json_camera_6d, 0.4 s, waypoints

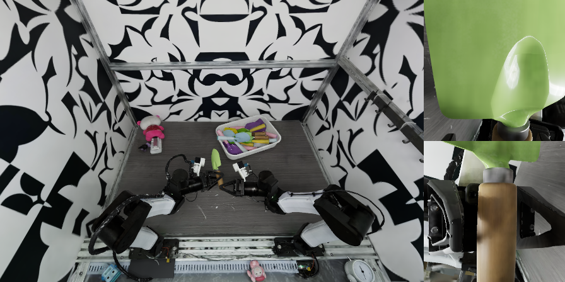R 47 198 764, -99 -1 16, 14 36 92, 23. L 34 161 790, 94 -21 28, 15 -47 -87, 60. Camera 884, 0 -63 -78
{"right": {"position": [0.047, 0.198, 0.764], "rotation": [0.068, -0.933, 0.353, 0.143, 0.359, 0.922], "gripper": 0.023}, "left": {"position": [0.034, 0.161, 0.790], "rotation": [-0.312, -0.860, 0.405, 0.153, -0.466, -0.871], "gripper": 0.060}}

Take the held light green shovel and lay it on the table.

{"right": {"position": [0.047, 0.198, 0.764], "rotation": [0.067, -0.933, 0.353, 0.143, 0.359, 0.922], "gripper": 0.000}, "left": {"position": [0.037, 0.152, 0.788], "rotation": [-0.321, -0.863, 0.390, 0.139, -0.451, -0.882], "gripper": 0.060}}
